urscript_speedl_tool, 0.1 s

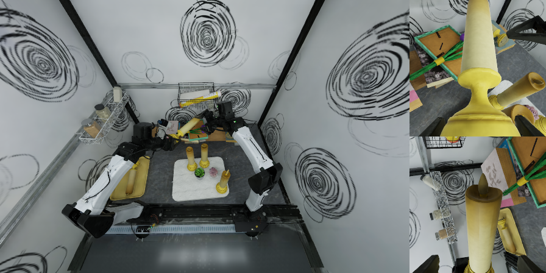R -29 506 514, -80 43 41, 34 90 -26, 78. L -161 542 423, 62 51 60, 77 -27 -57, 70. Camera 885, 0 78 63, 100 0 0

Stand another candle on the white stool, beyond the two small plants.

speedl(in_tool([-0.010, 0.014, 0.017, -0.03, -0.01, 0.06]), a=5) # right
rq_move(32) # right
speedl(in_tool([0.000, 0.000, 0.000, 0.00, 0.00, 0.00]), a=5) # left
rq_move(105) # left
